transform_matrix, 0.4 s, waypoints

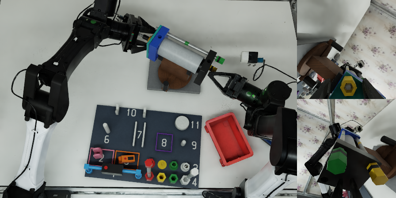R 360 -216 153, 50 86 1, 33 -19 -93, 9. L 496 -39 125, -2 -94 -35, 52 -31 80, 48. Camera -23 -23 990, 34 0 -94, 1 -100 1
right matrix: 0.799 0.330 0.503 0.360 -0.468 -0.186 0.864 -0.216 0.379 -0.926 0.006 0.153; gripper: 0.009
left matrix: 0.855 0.518 -0.020 0.496 0.165 -0.309 -0.937 -0.039 -0.491 0.798 -0.349 0.125; gripper: 0.048

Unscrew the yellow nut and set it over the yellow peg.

right matrix: 0.784 0.357 0.508 0.363 -0.467 -0.199 0.861 -0.213 0.408 -0.913 0.011 0.155
left matrix: 0.854 0.521 0.004 0.502 0.193 -0.308 -0.932 -0.038 -0.484 0.796 -0.363 0.126; gripper: 0.044
